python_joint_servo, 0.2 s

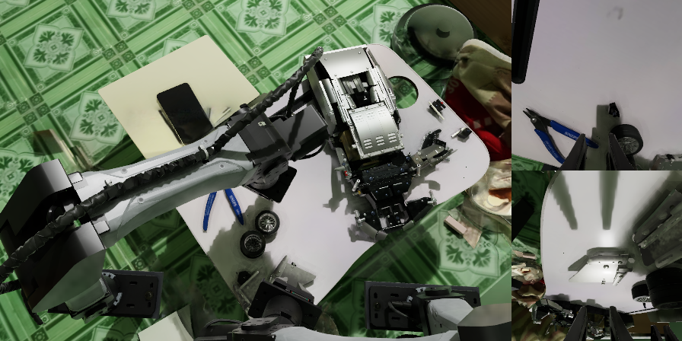R joints 98 101 64 -68 22 -57, 30 -50 63, 41 -18 -90, 38 93 -2, 22. L joints -54 110 81 -59 -2 -28, 214 6 66, 4 -1 -100, -45 -90 -1, 23. Camera 59 -3 728, 26 4 -97, 4 -100 -2
right.servo_j([1.713, 1.762, 1.111, -1.181, 0.385, -0.999])
right.gripper.move(0.022)
left.servo_j([-0.948, 1.926, 1.420, -1.035, -0.029, -0.489])
left.gripper.move(0.023)

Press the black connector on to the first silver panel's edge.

right.servo_j([1.722, 1.774, 1.131, -1.191, 0.410, -0.990])
left.servo_j([-0.966, 1.983, 1.502, -1.100, -0.003, -0.464])
left.gripper.move(0.022)
